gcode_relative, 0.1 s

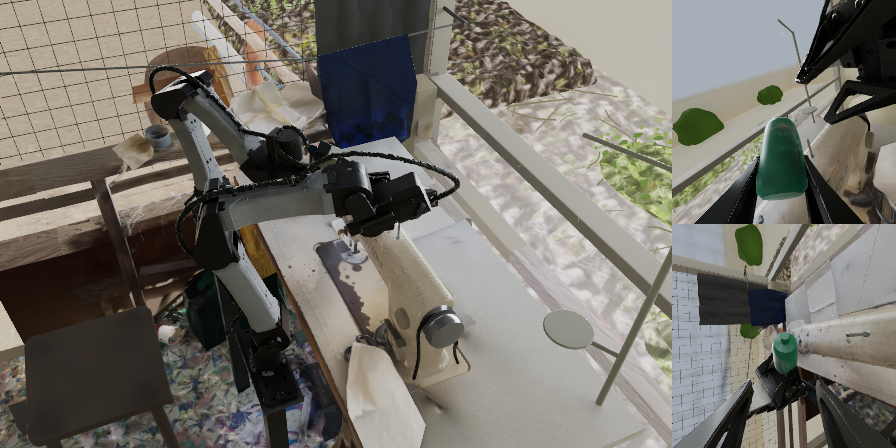R 269 -157 338, 45 79 -42, -5 -45 -89, 65. L 278 -82 300, 71 -69 8, -64 -70 -31, 41. Camera -159 -1008 1100, 28 69 -66, 93 -37 0

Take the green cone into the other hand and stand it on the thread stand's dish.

T1 G91 G1 X3.4 Y5.0 Z-3.8 A0.0 B0.1 C0.1 S65.4
T2 G91 G1 X0.0 Y0.0 Z0.0 A-0.2 B0.1 C0.0 S36.1
